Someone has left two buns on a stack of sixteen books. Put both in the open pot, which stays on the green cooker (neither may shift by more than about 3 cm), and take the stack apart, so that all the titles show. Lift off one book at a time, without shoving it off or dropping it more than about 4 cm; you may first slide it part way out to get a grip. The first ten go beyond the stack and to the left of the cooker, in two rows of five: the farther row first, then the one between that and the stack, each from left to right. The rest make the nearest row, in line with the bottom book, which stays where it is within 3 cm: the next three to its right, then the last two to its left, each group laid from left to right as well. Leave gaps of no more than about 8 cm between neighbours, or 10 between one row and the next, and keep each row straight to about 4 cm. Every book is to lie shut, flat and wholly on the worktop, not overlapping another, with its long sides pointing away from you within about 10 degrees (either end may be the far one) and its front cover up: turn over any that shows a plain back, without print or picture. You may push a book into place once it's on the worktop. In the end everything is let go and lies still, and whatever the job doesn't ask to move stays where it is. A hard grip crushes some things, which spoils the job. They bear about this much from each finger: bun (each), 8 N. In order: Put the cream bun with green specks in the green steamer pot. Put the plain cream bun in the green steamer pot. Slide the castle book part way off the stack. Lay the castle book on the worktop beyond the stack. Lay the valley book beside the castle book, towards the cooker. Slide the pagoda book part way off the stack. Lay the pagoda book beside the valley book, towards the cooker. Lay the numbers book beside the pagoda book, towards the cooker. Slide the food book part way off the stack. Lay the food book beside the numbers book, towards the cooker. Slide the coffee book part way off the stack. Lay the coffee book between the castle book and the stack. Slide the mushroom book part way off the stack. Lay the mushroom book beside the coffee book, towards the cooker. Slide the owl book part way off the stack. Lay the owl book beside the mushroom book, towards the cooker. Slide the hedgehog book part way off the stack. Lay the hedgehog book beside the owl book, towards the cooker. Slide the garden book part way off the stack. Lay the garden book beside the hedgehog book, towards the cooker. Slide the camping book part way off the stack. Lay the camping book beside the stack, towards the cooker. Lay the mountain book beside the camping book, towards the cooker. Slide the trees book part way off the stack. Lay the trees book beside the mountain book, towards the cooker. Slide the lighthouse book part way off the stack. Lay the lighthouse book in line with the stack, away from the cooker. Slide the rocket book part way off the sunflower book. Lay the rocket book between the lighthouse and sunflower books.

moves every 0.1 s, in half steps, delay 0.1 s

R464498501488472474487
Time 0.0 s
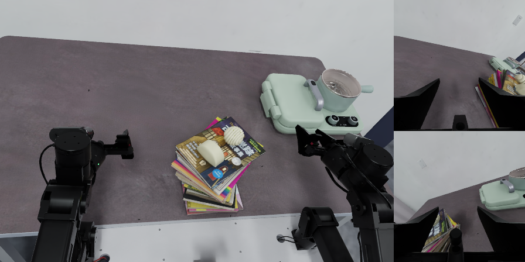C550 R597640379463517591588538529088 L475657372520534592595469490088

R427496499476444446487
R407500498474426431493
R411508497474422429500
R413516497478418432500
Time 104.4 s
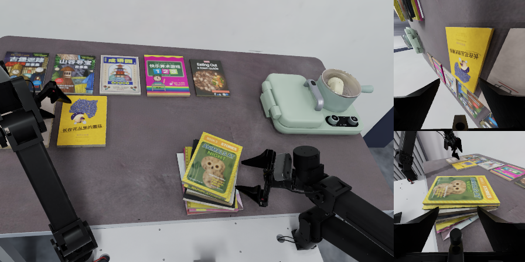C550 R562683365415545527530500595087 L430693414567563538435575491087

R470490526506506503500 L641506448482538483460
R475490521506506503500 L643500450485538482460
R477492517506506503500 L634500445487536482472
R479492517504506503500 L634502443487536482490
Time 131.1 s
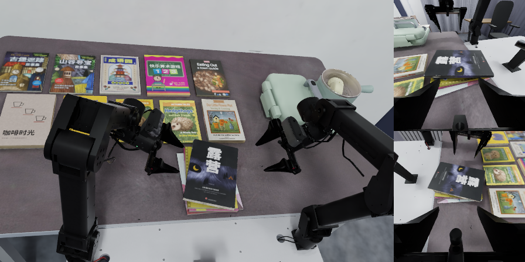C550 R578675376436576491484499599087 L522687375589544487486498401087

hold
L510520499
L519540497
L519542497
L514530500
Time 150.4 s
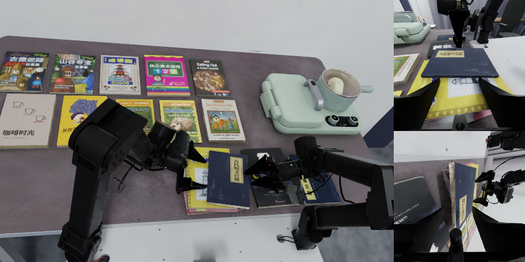C550 R576697370417556505444417499064 L543700371590543496495500400087

L496506497
L496506497
L498506500
L498506500
L498506498
L498506500
L498506500
L498506500
L498506500
R482500499 L498504500
R466500499500504500500 L498504500
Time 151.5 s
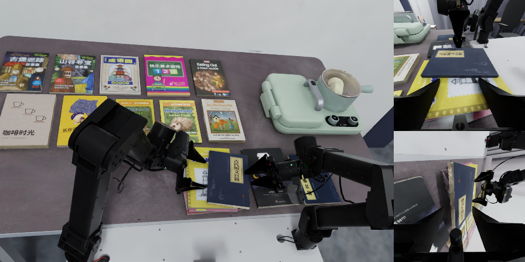C550 R576697369417555505445417500064 L543700371590543496495500400087

R457500504500508498500 L498504500
R459502506500510498500 L498506500
R478492509501508506460 L498504500
R497478510502506514460 L498504500
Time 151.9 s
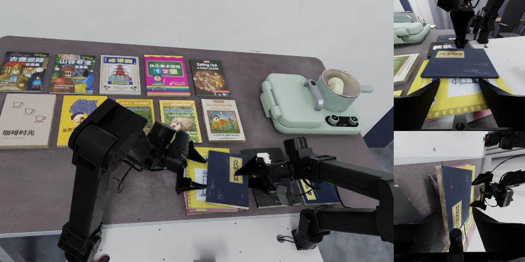C550 R568697368417555507445417501057 L543700371590543496495500400087

R501470506503500521460 L498506500
R498466500504496525469 L498506500
R496468497504496525481 L498504500
R502484498501502518489 L498504500
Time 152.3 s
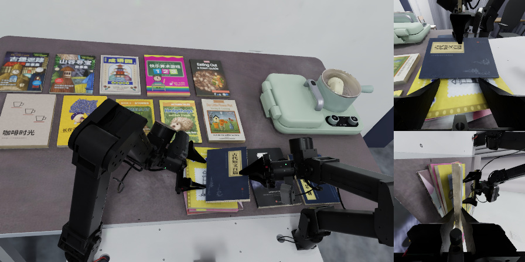C550 R568692369410544508456410500011 L543700371590543496495500400087

R518464503501502510490 L490494501
R531440507499500504491 L482480501
R557428527499532490491 L464472497498494514500
R581432542498568475491 L456464496502490525500
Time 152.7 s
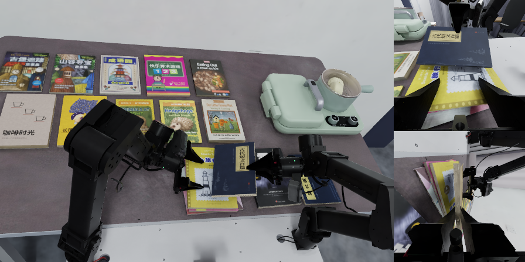C550 R573685371409540514460408503009 L539700371588546496497497400087

R600448551490592470491 L454458495506490529500
R608460548485602476491 L454454497506492529500
R613474541482606483491 L455452501506492527500
R619478540485608490491 L456450499506492527500
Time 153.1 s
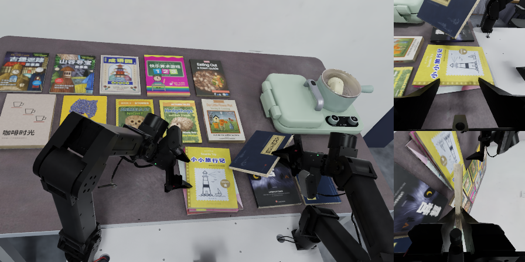C550 R590675379438556556454417532009 L529696368575566501507494400087

R624488539486608496491 L458450500506490527500
R628494539488608500491 L457450502508490527500
R632502538490610501491 L479462507508496513500
R636504538494610501491 L501472510508502499500
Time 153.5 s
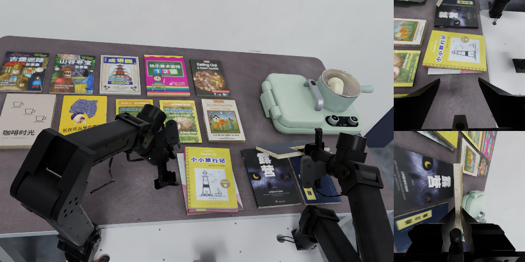C550 R610677385487567573485426566009 L519691366558581506516496401087

R636510534498610498491 L512476512509504491500
R637512530501612494491 L516474516510504489500
R638512521508612487491 L518474517510504489500
R637510514513612482491 L518472517512504490500
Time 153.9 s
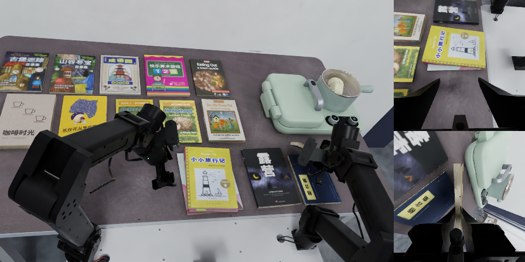C550 R633684390535575557531434568009 L518690366556583505516495401087

R637502506522610473491 L514478512510504489500
R635498502529608468491 L511486506505502493500
R616488497531590466491 L506492503
R595480498533572467491 L504494503
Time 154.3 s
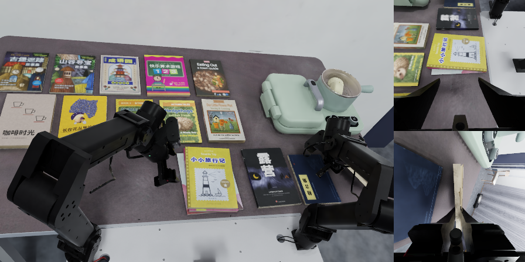C550 R656691391572566523557426535009 L519688367559580508515499401087

R557474500524542475491
R528474504517520482491
R513476508510508489491
R511478506507506491491
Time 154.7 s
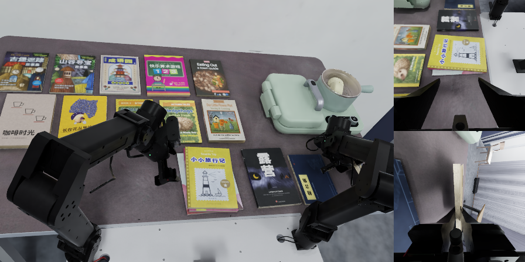C550 R664691391581557511556418514009 L520687368560580508515499401087

R510478503505506491491
R510480503505504491491
R508484503503504492491
R506490503
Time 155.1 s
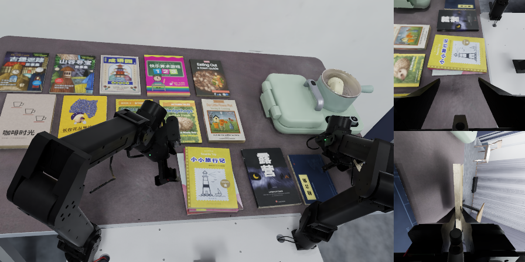C550 R665689391583555510554417512009 L520687368560580508515499401087

R502494502
hold
hold
hold
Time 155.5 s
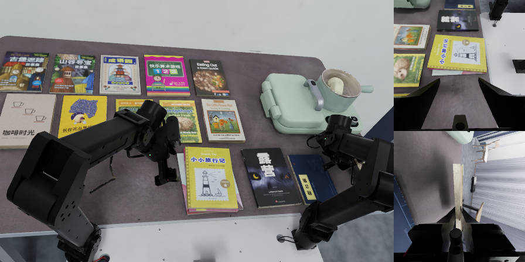C550 R666688392584554510553416511009 L520687368560580508515499401087

hold
R504514501
R508528501
R510538499
R512538502
R508528503501498504540
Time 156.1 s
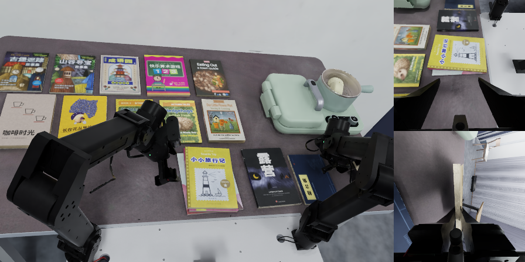C550 R667693391584553509552415511009 L520687368560580508515499401087

R501518504501496508540
R497518504500496514540
R497520504498496516540
R495522503498496516535
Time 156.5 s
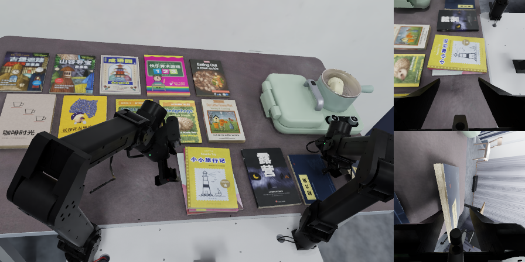C550 R668695392583555509555417510060 L520687368560580508515499401087

R496524501498496516520
R478518499498496514506
R460512496499496510500
R450510495499498506500
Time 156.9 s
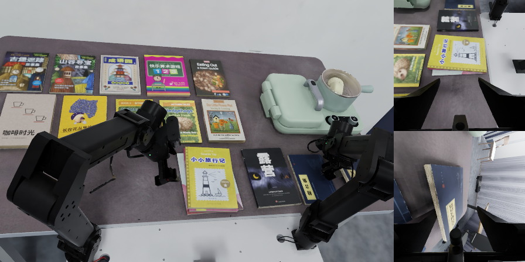C550 R668697392580560509559420511087 L520687368560580508515499401087

R451510491
R459496488
R466482487497500506500
R430484498495470532500
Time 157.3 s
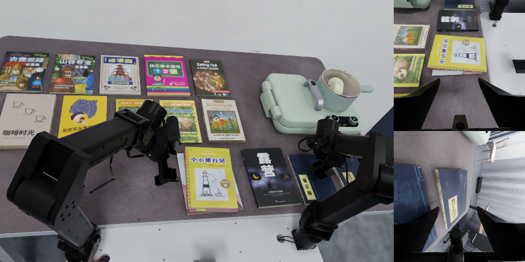C550 R659695391579560510559420511087 L520687368560580508515499401087

R388496506491440559500
R358520505485420577500
R347534497480412578500
R340538490483410576500
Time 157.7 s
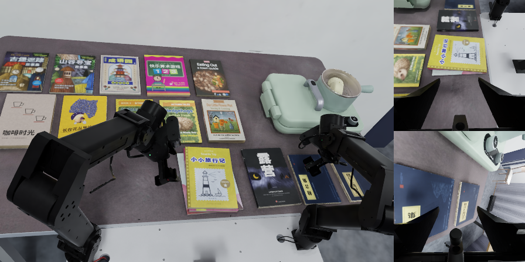C550 R643691392556578529572437529087 L520687368560580508515499401087

R334534486485410577500
R332528475488410579500
R331522469492412582500
R334512461498414583500
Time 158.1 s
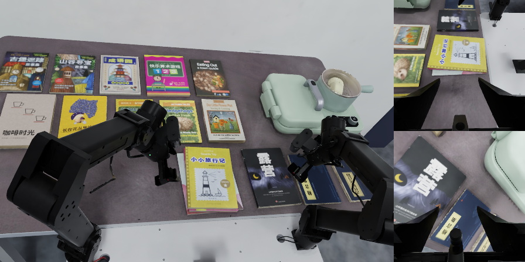C550 R613695389490593536562478576087 L520687368560580508515499401087

R337500456502416585500
R340486448507418588500
R344476445511422591500
R372470447510436582500
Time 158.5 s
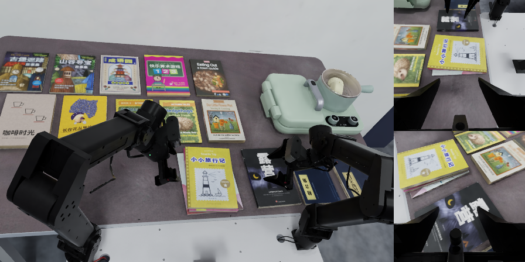C550 R587697381434573515522500598087 L520687368560580508515499401087

R400468453509450572500
R444474469507472546500
R474480482504490525500
R489484490500498514500
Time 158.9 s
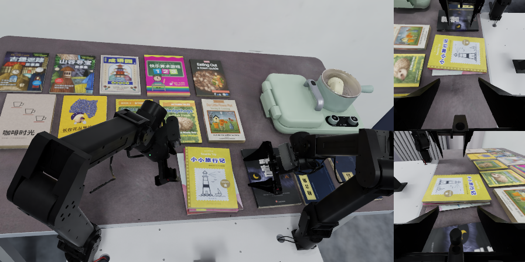C550 R574694375412548497495497600087 L520687368560580508515499401087

R492488489496498512500
R494488489494498511500
R494486489496498512500
R495490493497500508500
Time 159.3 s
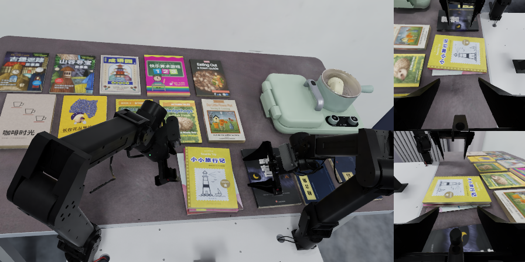C550 R573694375411545496494497600087 L520687368560580508515499401087

R497494495
hold
hold
hold
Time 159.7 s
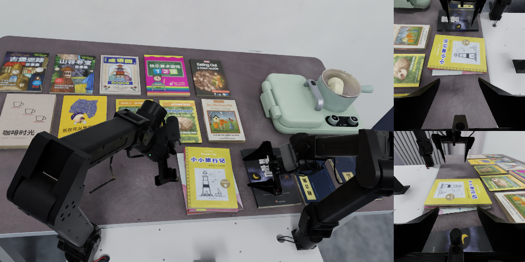C550 R573693374410543496494497600087 L520687368560580508515499401087

hold
R492520499
R482540499
R481538503
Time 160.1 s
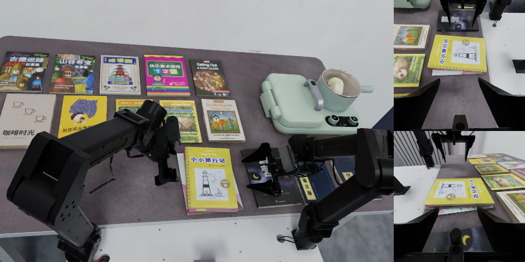C550 R571695373410543495494499600087 L520687368560580508515499401087

R485526508
R483514506
R479506503
R467502503
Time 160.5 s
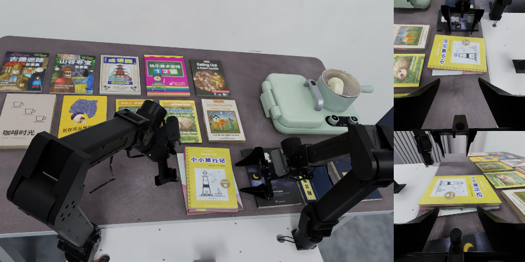C550 R568699373410542494493499600087 L520687368560580508515499401087

R459504504
R460504508 L491504505482486495500
R466504509 L485508508463472490500
R469504507 L476514513440456485500
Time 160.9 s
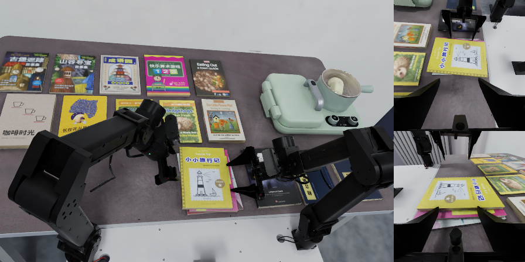C550 R561699372409542493492499600087 L519688369561579507520493402087

R469506507 L472514512424446481500
R471510508 L474518514416442479500
R471516506503504496500 L478522513414442479500
R487514508503504496500 L492526511410446477500
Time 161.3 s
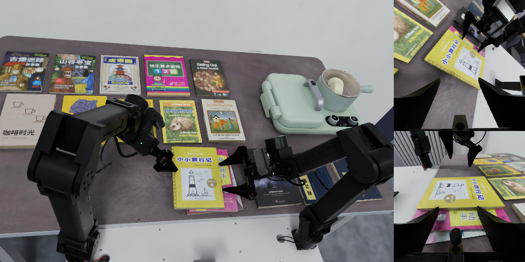C550 R555700372409542493492499600087 L514690373570571494546448428087

R503508509503504496500 L506528511409450474500
R513506510503504496500 L525524508421462476500
R513510508503504496500 L534518503433474478500
R509510507 L524508502462486486500
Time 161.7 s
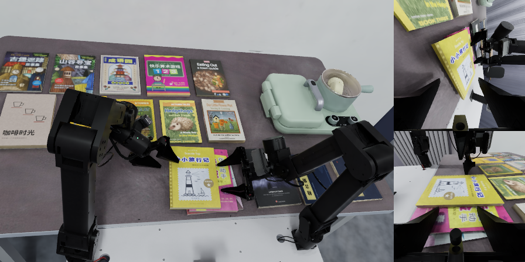C550 R554701372409542493492499600087 L516695376583553483550416479087

R505508505 L508504499485494494500
R505508505503504496500
R505508505503504496500
R505508507503504496500 L499502496
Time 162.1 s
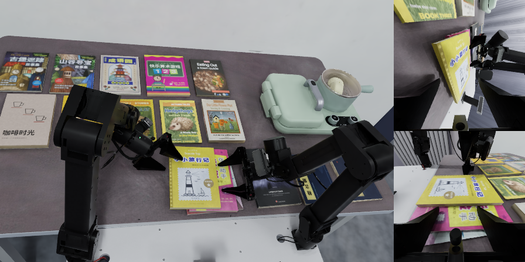C550 R555701372409541493492499600087 L519696377586547481546412491087

R503508507503504496500 L499502496
R503508507 L499502496
R503506505 L499502496
R503506505
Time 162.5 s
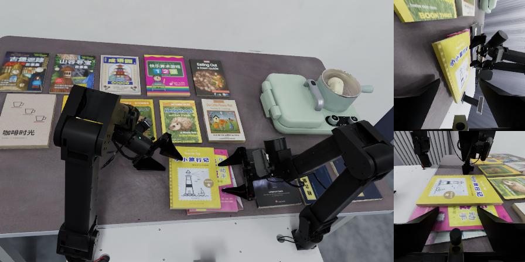C550 R555701372409541494492498600087 L518696376586547481546412491087

R503506505
R501506504
R501506504
R502506502
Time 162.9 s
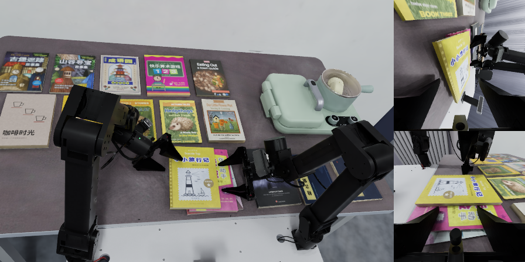C550 R555701372409541495493497600087 L518696376586547481546412491087

R502506502
R502504502
R502504502 L517500496
R502504502 L535500493
R502504502 L548498493
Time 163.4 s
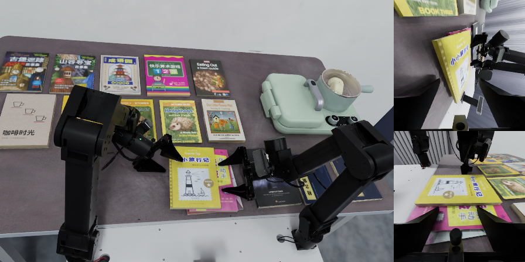C550 R555701373409541495493497600087 L520696375586547480547412492087

R502504502 L547498497502498500500
R502504502 L526492502499496496460
R502504502 L505484507499496492460
R502504502 L495478505498498486460
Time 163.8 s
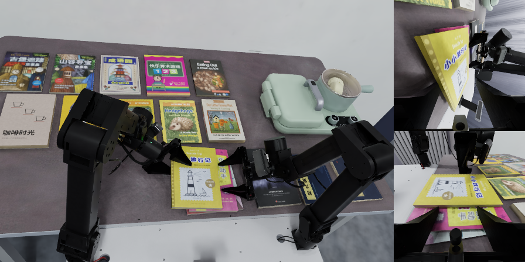C550 R555701373409541495493497600087 L526696374586547481547412493065

R502504502 L497472504499502482460
R502504502 L500472502501502480460
R502504502 L502472502501502480473
R502504502 L501478504502502484486
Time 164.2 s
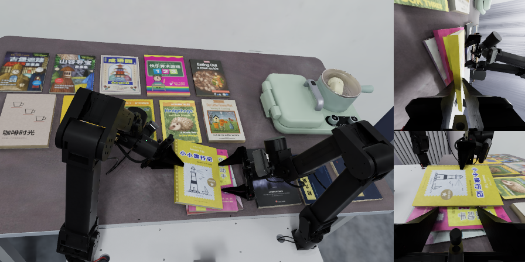C550 R555701373409541495493497600087 L525693375590540481540408497014

R502504502 L499480504502502484487
R512492502 L485454504504502486488
R520480503 L471430502505502493490
R528470500500494486500 L475406480530520513490
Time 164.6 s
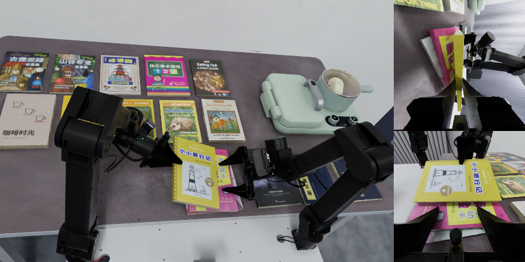C550 R555701373410543496494497600087 L523690374592534480534406498012

R533462497501488478500 L486392459554542530490
R536456491502484476500 L482402447567556538490
R536458487500484476500 L470416443569562539490
R534456491502484476500 L457438447567566538490
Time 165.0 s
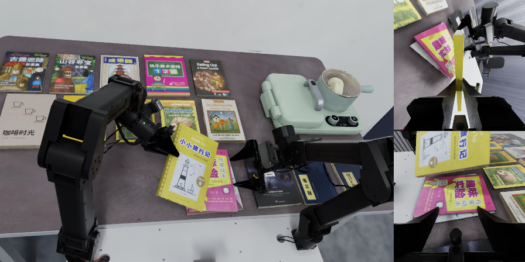C550 R564697376422562497494498600087 L518672368575561474547423457012

R533456495501484478500 L454448455565572536490
R531454496501486478500 L447466464561576535490
R531454496503486478500 L442476471557580537490
R513464496501490492500 L434490480549584540490
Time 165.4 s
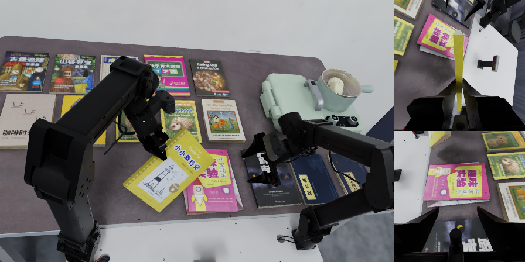C550 R573691376439579493488500599087 L508665360543587477532461414012

R495478495499494504500 L431500486542588543490
R482482497500496512500 L428510493529590547490
R478480501502496516500 L427516499521592552490
R476478500504494517500 L427524501508592556490
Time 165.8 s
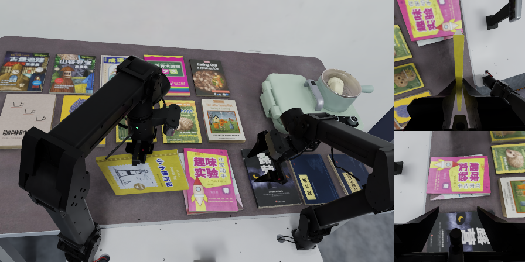C550 R576690376446584492486501599087 L494667357505599485486486402012

R476478498502494516500 L427528503499590559490
R480482499502496514500 L426530505487588561490
R486488500501498510500 L428530508480586564490
R492492499501498506500 L430530508474584567490
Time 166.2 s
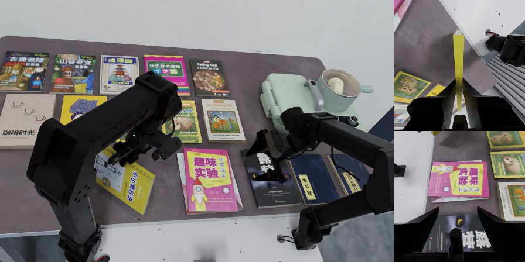C550 R574688376442581491485500599087 L481674357464593490443470424012

R494496499 L434528508470580568490
L438530509465576572490
L442528508465574576490
L452522507470564566490
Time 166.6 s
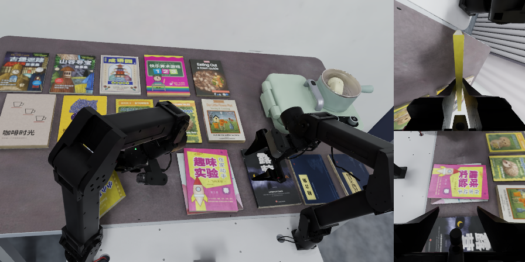C550 R573688376440580491484499599087 L471682357427569499436431466012

L461512506475554557490
L476498509487534536490
L486486510495518521490
L492480511500512512490
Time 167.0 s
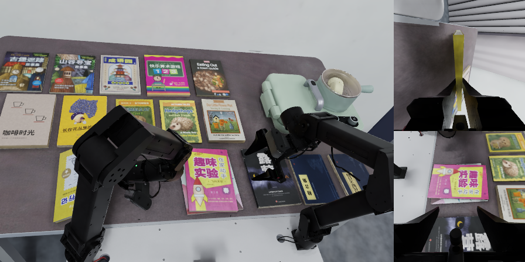C550 R573688376440580491484499599087 L466688357414549510450414491012

L491478509498510512490
L491478509498510512490
L491478509498510512490
L493482505499508510490
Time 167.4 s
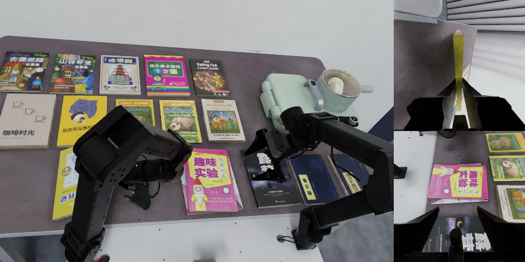C550 R573688376440580491484499599087 L465687358413547513452413492012

L496490501497504506490
L498494500
hold
hold
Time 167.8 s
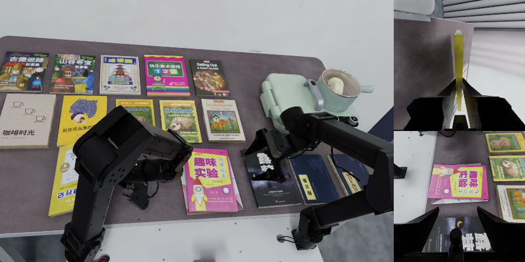C550 R573688376440580491484499599087 L465685358412545514454411494012

hold
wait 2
L496514499
L492528501
L490540501
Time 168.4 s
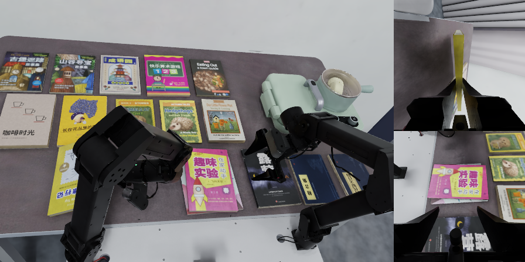C550 R573688376440580491484499599087 L464686358411544514455411494012

L492542501
L496534501503500490540
L498526502505500482540
L500524500506498477540
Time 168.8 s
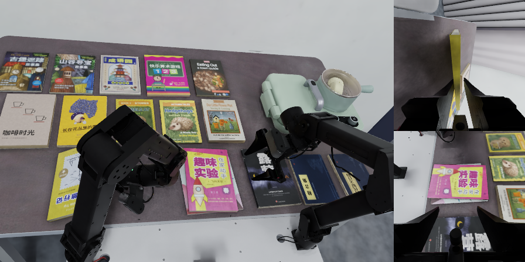C550 R573688376440580491484499599087 L462691358412546515453412494030

L502528498504496474540
L505532497502496472533
L507534497502496470519
R496518499498502514500 L524528500501496478506
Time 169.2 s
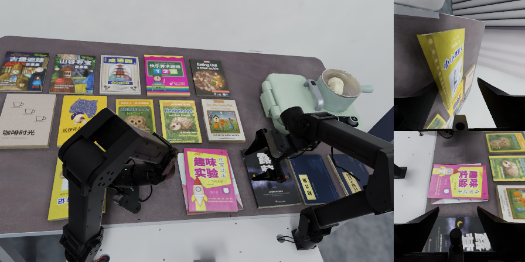C550 R573688376440580491484499599087 L461694358418555517443418493084

R490534499496504528500 L542520502500496486500
R488542498495504534500 L552516504501496490500
R486540500499504536500 L552512504501494492500
R486540502501504536500 L544496501501494492500
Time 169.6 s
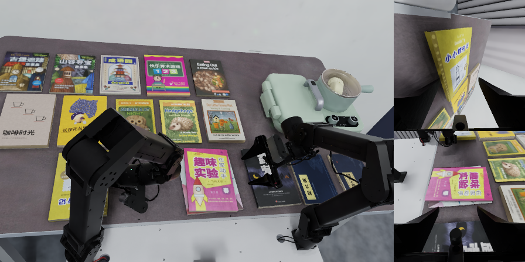C550 R572693375430571490486500599087 L466695359421559518440421494087

R486540502501504536500 L539484498501492490500
R486532502501502522500 L539498486507454477500
R488524502502502510500 L542520476513418464500
R484512502 L549534471516396458500
